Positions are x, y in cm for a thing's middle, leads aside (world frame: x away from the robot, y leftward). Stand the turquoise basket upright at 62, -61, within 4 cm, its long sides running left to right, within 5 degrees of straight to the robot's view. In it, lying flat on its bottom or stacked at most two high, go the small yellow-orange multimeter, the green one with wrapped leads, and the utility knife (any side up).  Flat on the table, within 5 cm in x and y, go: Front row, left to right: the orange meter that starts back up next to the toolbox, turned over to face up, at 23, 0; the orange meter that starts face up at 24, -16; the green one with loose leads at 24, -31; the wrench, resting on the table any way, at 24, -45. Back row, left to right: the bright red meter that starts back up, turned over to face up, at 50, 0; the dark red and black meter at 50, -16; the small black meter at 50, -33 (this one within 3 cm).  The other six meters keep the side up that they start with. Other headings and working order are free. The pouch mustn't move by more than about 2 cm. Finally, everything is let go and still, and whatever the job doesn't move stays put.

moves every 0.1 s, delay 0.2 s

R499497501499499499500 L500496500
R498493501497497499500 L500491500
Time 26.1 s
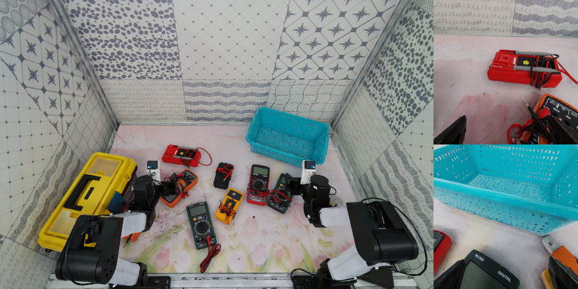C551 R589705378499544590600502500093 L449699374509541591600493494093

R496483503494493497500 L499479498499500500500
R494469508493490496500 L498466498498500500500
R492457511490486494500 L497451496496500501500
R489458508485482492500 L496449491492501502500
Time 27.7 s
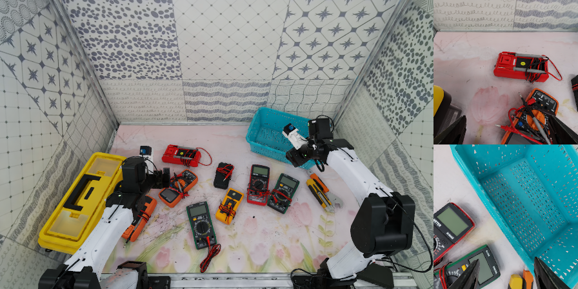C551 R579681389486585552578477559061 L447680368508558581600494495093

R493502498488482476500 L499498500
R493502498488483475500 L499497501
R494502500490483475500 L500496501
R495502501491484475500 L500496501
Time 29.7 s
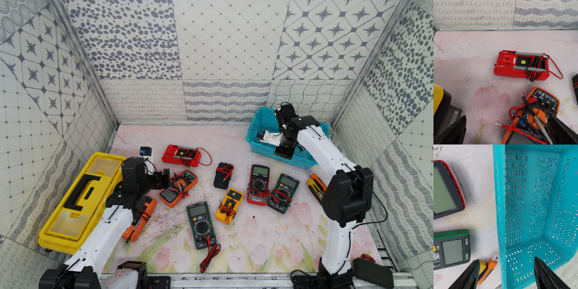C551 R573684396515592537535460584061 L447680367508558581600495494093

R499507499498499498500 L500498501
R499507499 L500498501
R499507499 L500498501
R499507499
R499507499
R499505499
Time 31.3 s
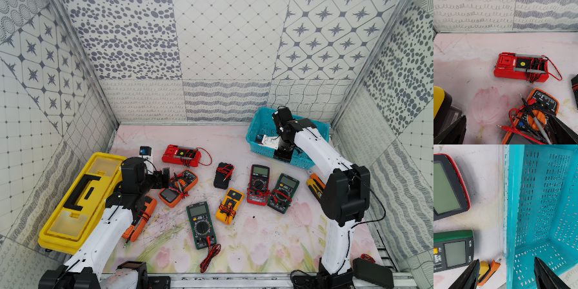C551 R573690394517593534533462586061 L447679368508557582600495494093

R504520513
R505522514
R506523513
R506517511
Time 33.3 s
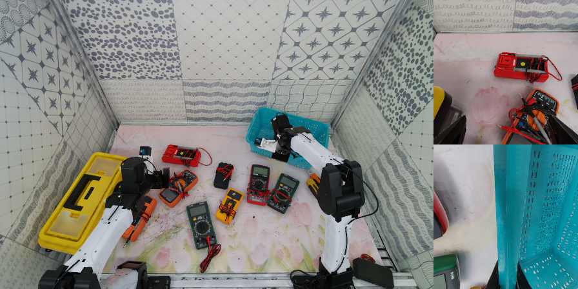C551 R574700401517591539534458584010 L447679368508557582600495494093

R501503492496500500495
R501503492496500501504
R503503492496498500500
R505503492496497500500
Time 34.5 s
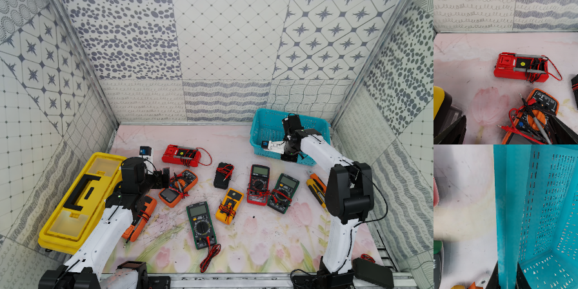C551 R581700401510591541520457588010 L447679368508557582600495494093

R519503486496479499500
R516503486496480499500
R511503487495484499500
R508503487495487499500
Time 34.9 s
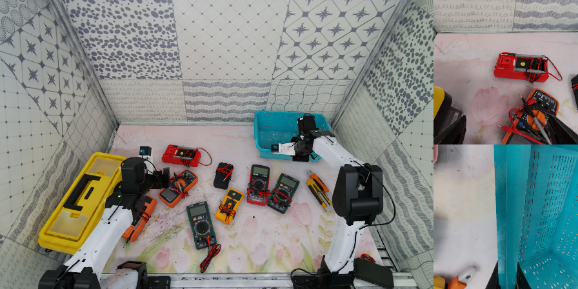C551 R590700401501590543502457590010 L447679368508557582600495494093

R505503486495491499500
R503503486495494499500
R501503486495495499540
R501503486495496499540
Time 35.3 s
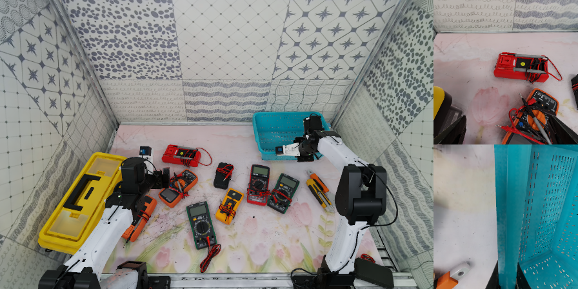C551 R591700401498590543495457590010 L447679368508557582600495494093

R501502488496498500535
R501498493498499500512
R501497495499500501506
R501497495
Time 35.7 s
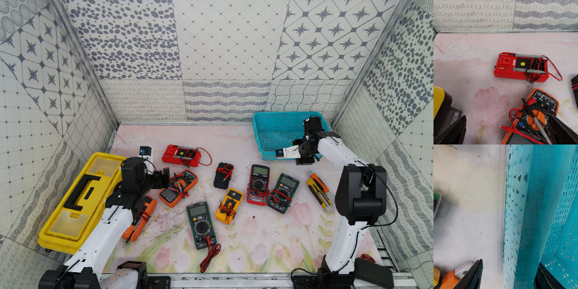C551 R591702399498592539492461592060 L447679368508557582600495494093

R501496495
R501496495
R501492493
R501488491
R501478486
R501467483
R496457478500504502500
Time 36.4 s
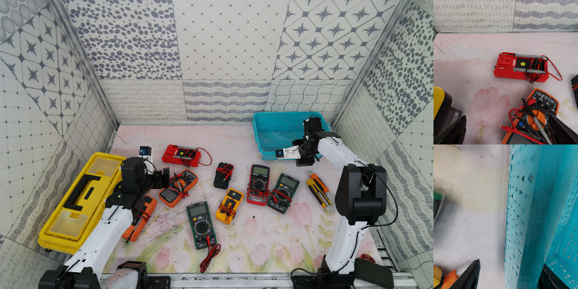C551 R591702398498593538491462592060 L447679368508557582600495494093

R492451475500508503500
R484456473499514504500
R476464473498519505500
R469473472498523507500
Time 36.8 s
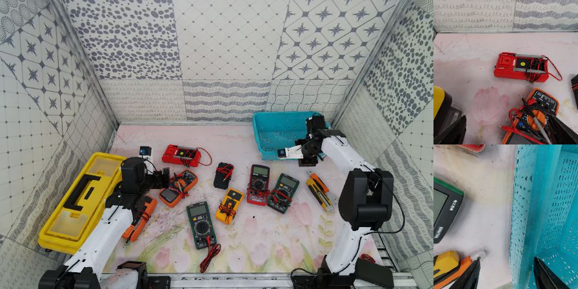C551 R591694392499593536496464593060 L447679368508557582600495494093

R467480472497527508500
R469484471498531509533
R470489469497533509533
R470493468497533510517
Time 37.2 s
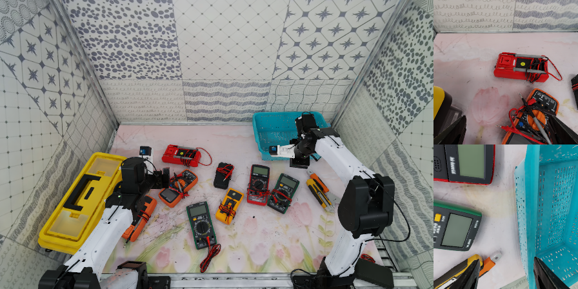C551 R579690386500594534516467593076 L447679368508557582600495494093

R471494470498534510500
R471494471500534510500
R471494472501534510500
R471494473502534510500 L500500499498501500500
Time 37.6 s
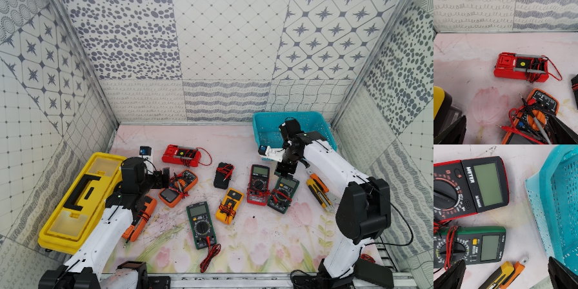C551 R568691377502596529542473586092 L447679368508557582600495494093

R471494474503534511500 L499501498497501501500
R471494476504534511500 L498504494492502503500
R471494477505535511500 L498508490488504506500
R470492480506535511500 L497512485482505509500
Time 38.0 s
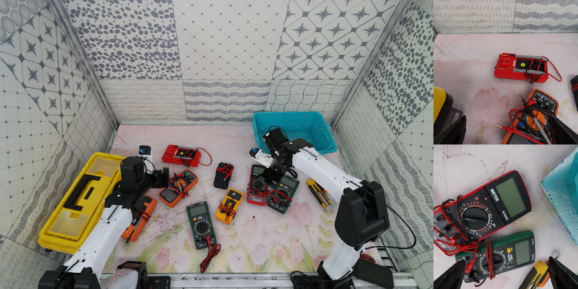C551 R558694370503596527563477574092 L446678368508557582600495494093

R470492481507535511500 L496518481477506511500
R471492481508535511500 L495525477473506512500
R472493481509535510500 L494529474471506514500
R472494482510535510500 L493530471469506515500
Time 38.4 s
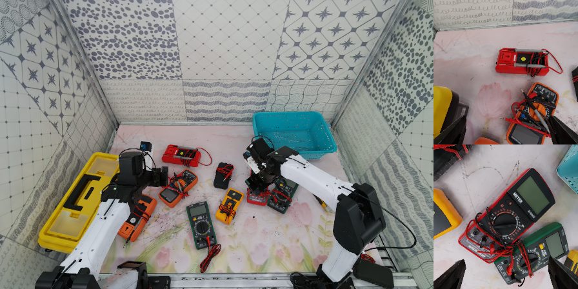C551 R546696361505596528584481550092 L446677366507568573599501489093

R472494484511535510500 L492528469469505516500
R472496484511535509500 L491527468470505517500
R473498484510535509500 L492526466470505518500
R473501485510535508500 L492525466470504518500
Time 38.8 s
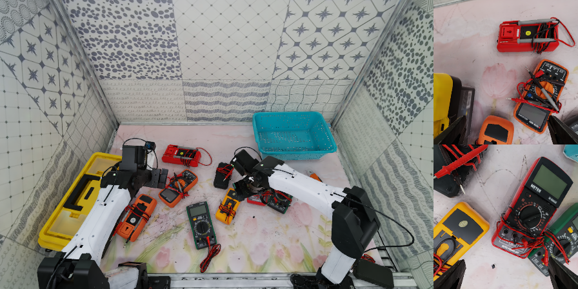C551 R535696354506594533596485524092 L443681361501583555598510484093

R473500486510535507500 L491523466470503519500
R473497486511535506500 L489522466470502519500
R474496486512535506500 L488520465470501520500
R478497486511534504500 L487520466472501520500
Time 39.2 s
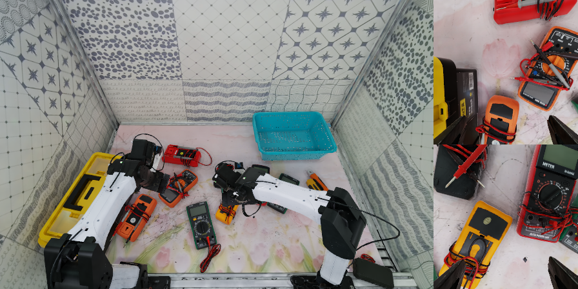C551 R525699347511592537599489496092 L443685355489593535595520477093

R483498488511531503500 L487518468475500519500
R492496493509525502500 L488515472480499515500
R498499497508521501500 L488515476483498513500
R501500500507518500500 L488516480486499511500
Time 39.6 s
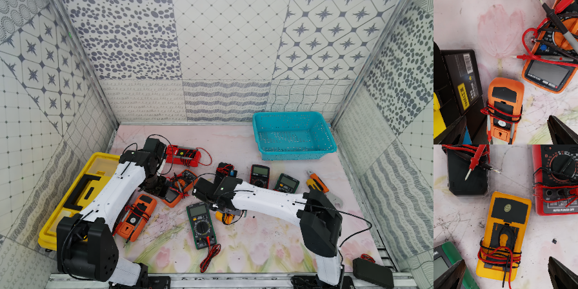C551 R515702342517590541595495471092 L441689350476596516591528470093

R500500502506515500500 L490516483487499510500
R502501502505510499500 L491516485489499509500
R504500503505507499500 L492516485490499507500
R505499505505505499500 L492517485491500506500
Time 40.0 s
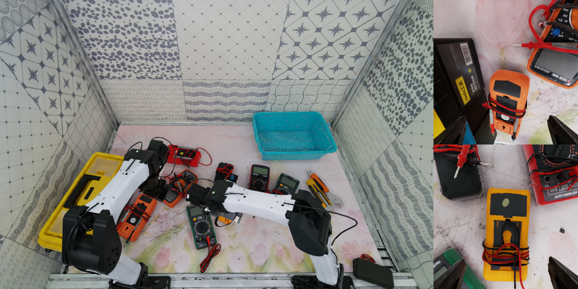C551 R514704341522589541591497458092 L439692349470595510590531470093

R505500505504504498500 L493517485491500506500
R506503505504503498500 L492518486491500505500
R507505506503503498500 L493517487492500505500
R507502506503502498500 L493516487492500505500
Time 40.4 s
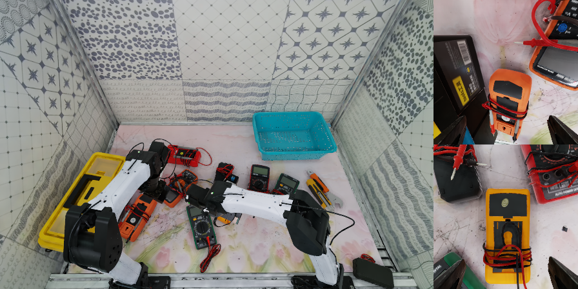C551 R514705342522588541590499456092 L438693348469595509590532469093

R506500505503502498500 L494514486492500505500
R506499504503502497500 L494512487492500505500
R507499504503502497500 L494512486492500505500
R508499504502502497500 L494512485491500505500
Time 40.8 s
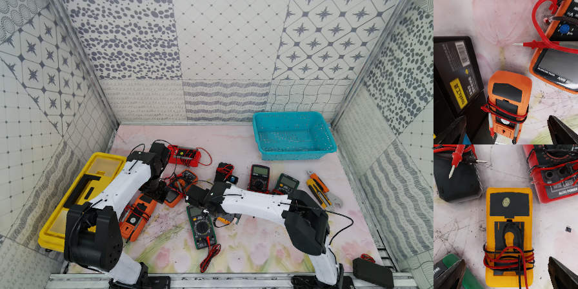C551 R513706342521588542590499456092 L438695349469595509590533470093

R508498504502502497500 L494511485491500505500
R507498504502502497500 L494511485491500505500
R507498503503502497500 L494511485491500504500
R507497503503502497500 L494511485491500504500
R507497504503502498500 L494511485491500504500
R508497504502502498500 L494511485491500504500
R508497504502502497500 L494511485491500504500
R507497503502502497500 L494509486492500504500
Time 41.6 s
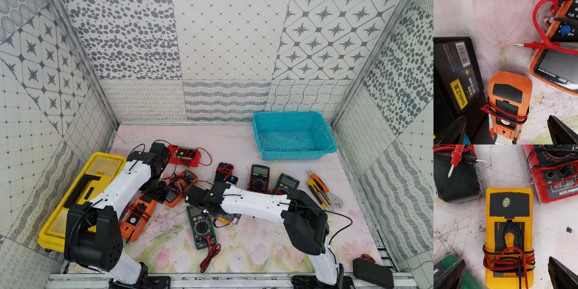C551 R513706342522588542590499456092 L438695349468594509589533469093

R507497503502502497500 L496505490495500503500
R507497503502502497500 L497501494497500502500
R507497503502502497500 L498500496
R507496503502502498500 L498500496
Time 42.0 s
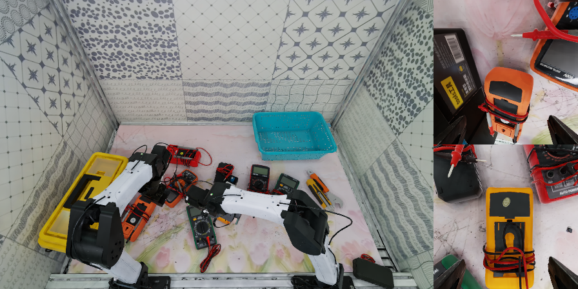C551 R513707342522588542590499456092 L437697346466594504589533468093

R507496503502502498500 L498500496
R507496503502502498500 L499500496
R507496503502502498500 L499500497
R507496503502502498500 L499500496
R507496503502502497500 L499500496
R506497502502502498500 L499500497
R505497501 L499500497
R504498501 L499500497
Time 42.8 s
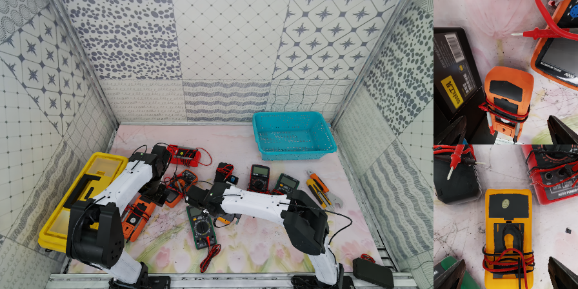C551 R514706342523587543589499455092 L437697346466594504589533468093

R504498501 L499500497
R503498501 L499500497
R503498501 L499500497
R503498501 L499501498
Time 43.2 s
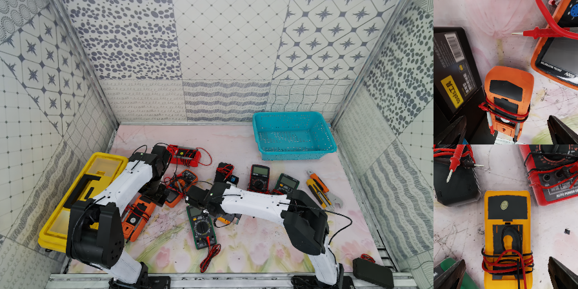C551 R514706343523587543589499454092 L437697346466594503588533467093

R503498500
R503498501
R503498501
R503498501
R503498500
R502498500
R502498500
R502498500
R502498500
R502498500
R502498500
hold
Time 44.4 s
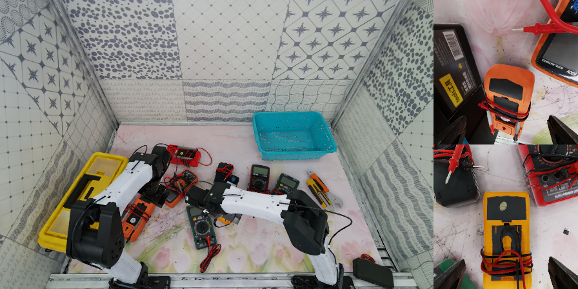C551 R515706343524587543589498454092 L436697345465594503588534467093

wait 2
R501499502 L500501500502501499500
R502499503 L500503501504502498500
R503501506500499500500 L500506503509504495500
R504502509 L500506508514506491500
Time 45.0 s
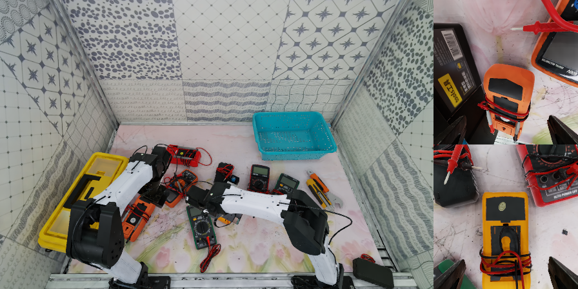C551 R515706343524587543589498454092 L436699344465594501588533467093

R504507512500497500500 L501506512517506489500
R503511514501497501500 L502508517517507489500
R502517515501496501500 L504513521514506491500
R500520515501496502500 L503514521512506493500
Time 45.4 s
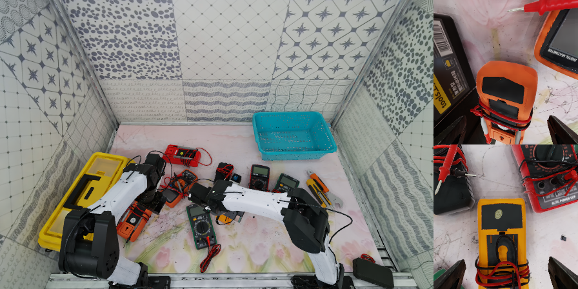C551 R518708346526587542588497453092 L434704342470595509589531467093

R497515512501497502500 L504508520510505495500
R496516511501497502500 L503507519508504496500
R495516510501497501500 L503506517507503496500
R498519508500497500500 L502508514505502497500
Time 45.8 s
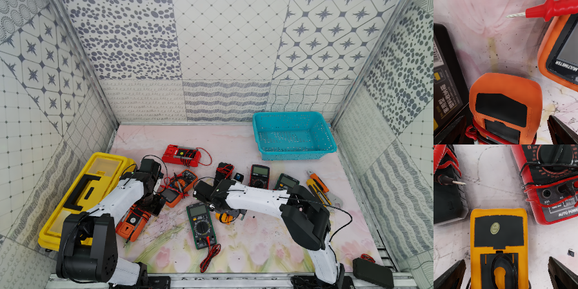C551 R520712349525587543588498453092 L433709345474595515589530466093

R498517507 L503507511504502497500
R498513506 L503506511504502497500
R497511505 L502505511504502497500
R497511505 L501506510503502497500
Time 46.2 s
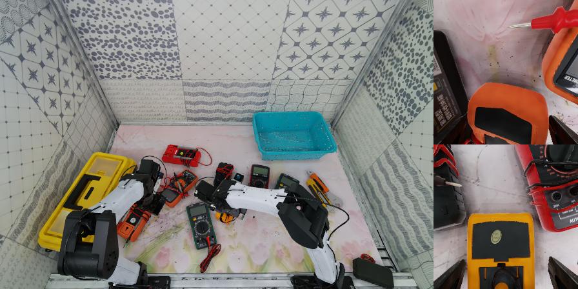C551 R520715350525587543589497454092 L432712346475595517589530466093

R498511504 L502506510503502498500
R498510503500498500460 L503505509503502498500
R498508502499498500460 L503504509504502498500
R497507501499498500460 L503502509504502498460
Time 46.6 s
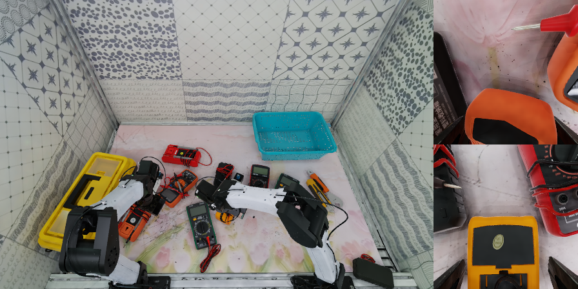C551 R520716351525587543589498454083 L432714347475595517589530466093

R498507501499498499460 L503500508503502498460
R498507501499498499460 L503499508503502498460
R498507501499498500460 L503499508503502498460
R498507501 L503499508503502498460
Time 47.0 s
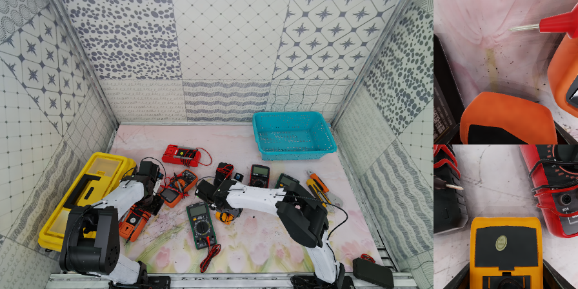C551 R520717352524587544589499454068 L432715347475595517589529466081

R498507501 L503499508503502498490
R498507500 L503499508503502498490
R499507500 L503499508503502498490
R499507500 L502498508503501498490
R499507500 L502498508503501498490
R499507500 L502498508503501498490
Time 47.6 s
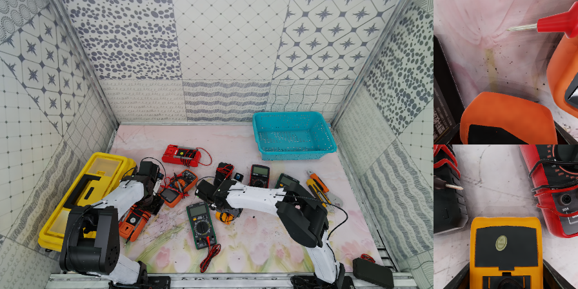C551 R520717352524587544589499454068 L432715347475595517589529465081

R499507500 L502498508503500499490
R499507500 L502498508503500499490
R499507500 L501498508504500499490
R499506500 L502499508503500498490
R499506500 L502498508503500498490
R499506500 L502498508503500498490
R499506500 L501498508503500499490
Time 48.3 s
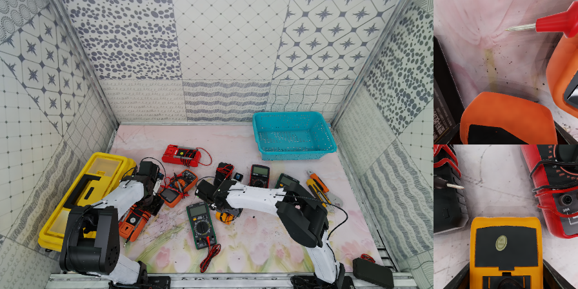C551 R520717352524587544589498455068 L432715347475595517589529465081

R499500500 L502494507505500499490
R500495500500499500490 L503489506506500499490
R500482499501499500490 L508483499506502499490
R501469498 L514476491507504499490
R502455498 L520474480506508499490
R503441498 L523474473504512499490
R501437500503500503490 L519480474502510500490
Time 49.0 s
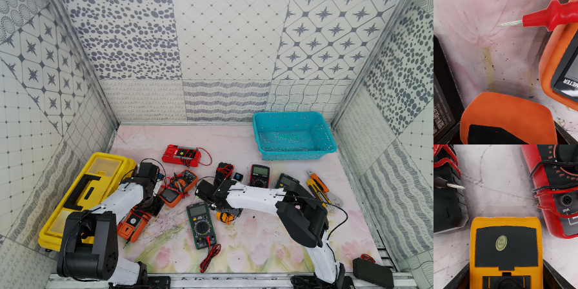C551 R521716351526587543590495456068 L435712344477595521588529462081

R505431506505500505490 L517486475500513500490
R511431510504499505490 L519489476500516500490
R512439511504499504490 L517489480501516500490
R517443516504498504490 L516489484501518500490
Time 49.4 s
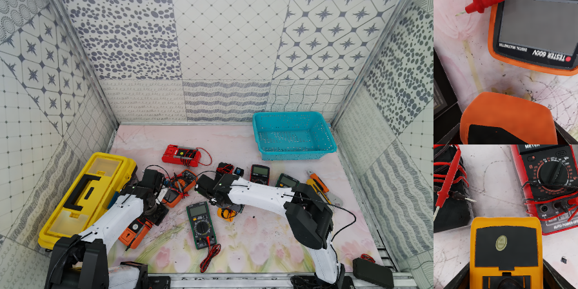C551 R521706352525587543590495457068 L440709337481595524584528453081

R520446519504497504490 L515489488501519501490
R520449519504496504490 L515491490501518501490
R522449523504496505490 L516491490501519501490
R522449525504495506490 L515491491501520500490
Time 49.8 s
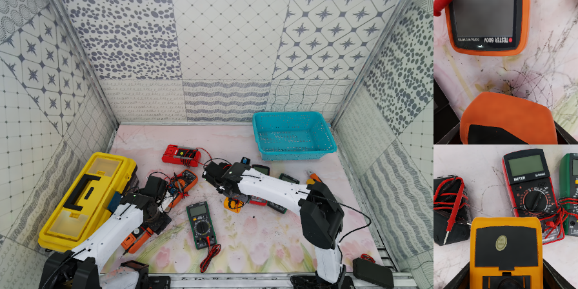C551 R529697358526586543591494458068 L446708331486596525573527438081

R521450526504494506490 L515491492501520500490
R522449527505494506490 L515491492502521500490
R521448527506493506490 L516492491502521500490
R519449526506492507490 L516492491502521500490
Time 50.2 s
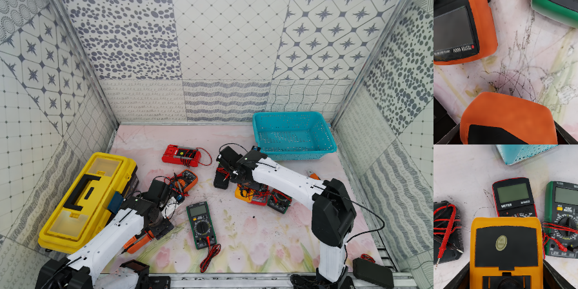C551 R539691366525587542592492461068 L450708328491596526561526425081

R519449528507492507490 L515492493501521500490
R519450530507492508490 L513491495501521500490
R517451530508492508490 L511492496502520500490
R518453532509492508490 L510492497502521500490
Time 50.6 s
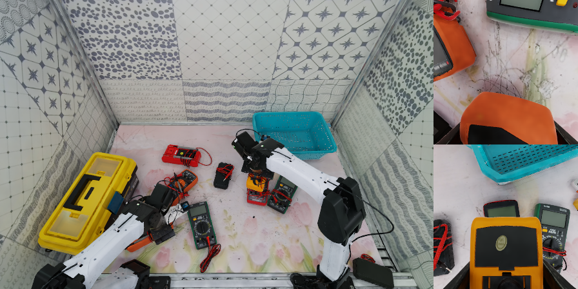C551 R549686374523588541594491467068 L454708325497597525545524414081

R519455532509492507490 L510492498502522500490
R518457532509492507490 L509492499502522500490
R518459534510492507490 L508492499503522500490
R518464536509491507490 L508492499503523500490
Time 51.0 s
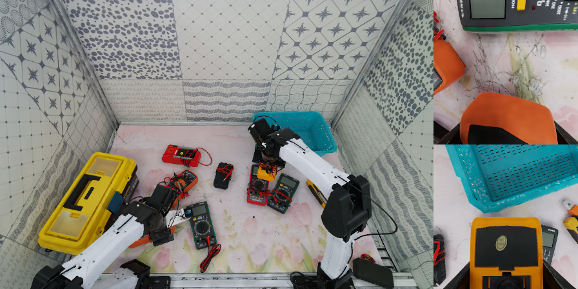C551 R559682383520589542595492471068 L456708324501597524528523407081

R517469536509491506490 L507492500503522500490
R518472538508491505490 L507492500503522500490
R518474539508491505490 L507492500502522500490
R517473538508491505490 L506492501502521500490
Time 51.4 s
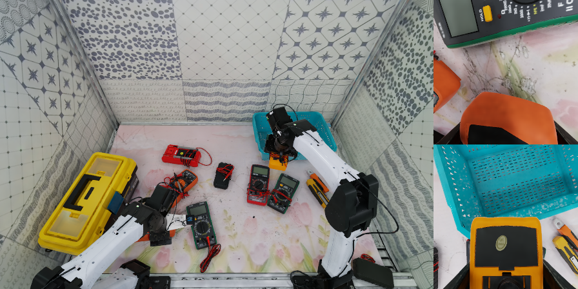C551 R569679392516589543597494477068 L458708323505597522508522403081

R518472538509491505490 L506493501502521500490
R518471538509491505490 L506493502503522499490
R517471537509491505490 L506494502503521499490
R519471536509491504490 L504495503503522500490
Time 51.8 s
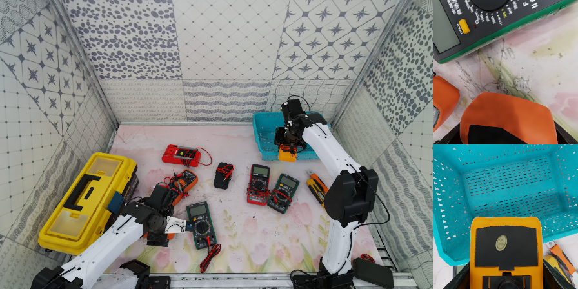C551 R579679403513589544598495482068 L459708322508598520489521403081

R520472534509491504490 L502496502502522500490
R519472532509491504490 L501497502502522500490
R520472533511491503490 L501499502502521500490
R520472533512491503490 L501500502502521500490
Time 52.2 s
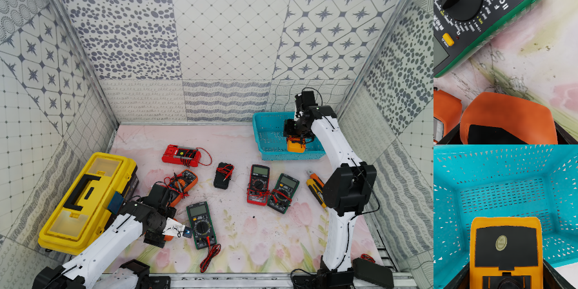C551 R587678412510588547599496487068 L459709322510598518473520406081

R518472532513491502490 L501501503502520499490
R518474534514491502490 L502503503502518499490
R519475535515491502490 L503505503503516499490
R517476534516492502490 L504505503503514499490
